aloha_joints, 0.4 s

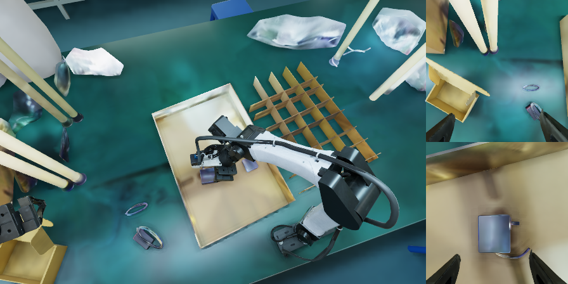R joints 26 97 63 -41 -19 -49, 291 -105 79, 8 42 -91, 98 -21 -1, 78. L joints 13 77 99 -84 7 11, 277 352 321, 49 -1 -87, 0 -100 1, 92. Camera 68 -15 819, 39 -15 -91, -36 -93 0
[0.219, 1.347, 1.730, -1.463, 0.127, 0.194, 1.00, 0.452, 1.701, 1.108, -0.714, -0.336, -0.852, 0.85]

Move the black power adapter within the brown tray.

[0.219, 1.347, 1.730, -1.463, 0.127, 0.194, 1.00, 0.457, 1.697, 1.068, -0.680, -0.335, -0.846, 0.85]
